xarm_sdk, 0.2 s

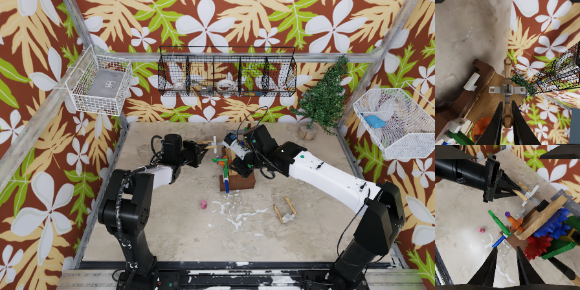R 343 20 212, 43 50 -75, 77 -64 1, 31. L 467 128 153, 67 -66 -34, 49 4 87, 11. Camera -125 85 874, 64 -1 -77, -1 -100 0
right.set_servo_cartesian([342.7, 20.4, 212.5, 179.0, -41.2, 51.2])
right.set_gripper_position(292)
left.set_servo_cartesian([467.2, 128.4, 152.9, 111.6, 20.7, 53.4])
left.set_gripper_position(100)

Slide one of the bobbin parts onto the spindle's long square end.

right.set_servo_cartesian([342.7, 20.5, 212.5, 179.0, -41.2, 51.2])
right.set_gripper_position(295)
left.set_servo_cartesian([467.7, 117.5, 153.8, 111.2, 21.0, 52.7])
left.set_gripper_position(0)
